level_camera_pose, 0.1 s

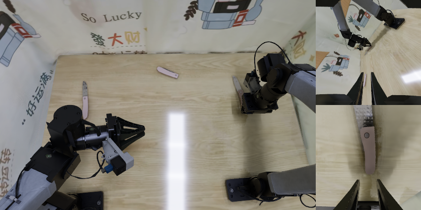R 338 670 187, 0 99 -11, 100 1 7, 38. L -48 518 85, 95 27 17, -12 80 -59, 18. Camera 705, 0 95 30, 100 0 0
R584667297500599489600501507038 L488629271595527517488580441018

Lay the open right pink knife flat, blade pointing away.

R585654301500600499600500507038
